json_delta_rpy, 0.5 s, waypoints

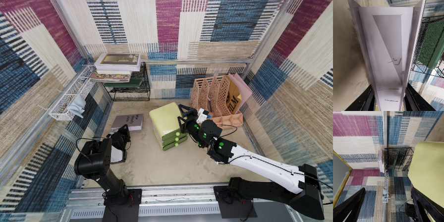R 314 -16 348, 88 48 -2, -2 -1 -100, 93. L 402 345 71, 96 4 -28, 28 2 96, 46. Camera -43 58 805, 63 -1 -78, -3 -100 -1

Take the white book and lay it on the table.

{"right": {"position": {"x": 0.1, "y": 0.0, "z": 0.2}, "rotation": {"roll": -0.1, "pitch": -0.1, "yaw": 0.0}}, "left": {"position": {"x": -2.4, "y": -0.2, "z": -11.9}, "rotation": {"roll": 0.4, "pitch": -1.4, "yaw": -0.6}, "grip": 0.39}}
